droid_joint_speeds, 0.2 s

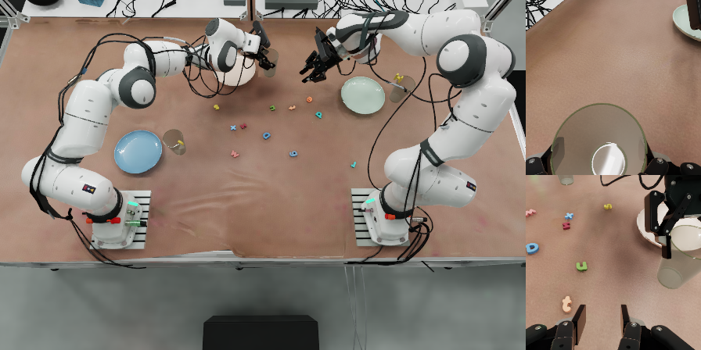R joints -26 35 46 -117 33 141 -114, 546 -224 118, -12 69 -71, 99 17 0, 41. L joints -19 68 -32 -65 2 161 44, 664 -86 85, 22 -64 -73, -95 -32 1, 79. Camera -276 -23 1193, 33 -2 -94, -2 -100 1

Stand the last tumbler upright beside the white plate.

[0.00, 0.00, 0.00, 0.00, 0.00, 0.00, 0.00, 0.55, 0.00, -0.01, 0.00, -0.01, -0.01, 0.01, 0.01, 0.35]
